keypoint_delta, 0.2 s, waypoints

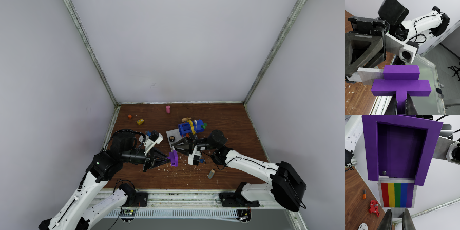R 0 586 294, -99 -10 -14, 3 -90 43, 15. L -35 550 221, 95 32 -1, 16 -51 -84, 12. Camera 910, -1 77 64, 100 2 0

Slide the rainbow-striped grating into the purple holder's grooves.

R502504491500484505499513495 L500501500498508510502497490
